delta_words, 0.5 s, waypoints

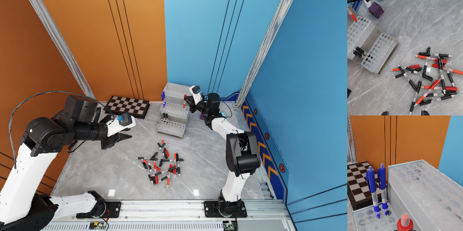R 75 607 646, -69 10 72, 72 -7 69, 10. L -170 474 314, 63 68 39, 26 29 -92, 28. Camera 878, 0 76 65, 100 0 0

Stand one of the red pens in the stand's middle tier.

R down 13 away 2 tipnear 1 close 10 L right 0 tipaway 0 open 1
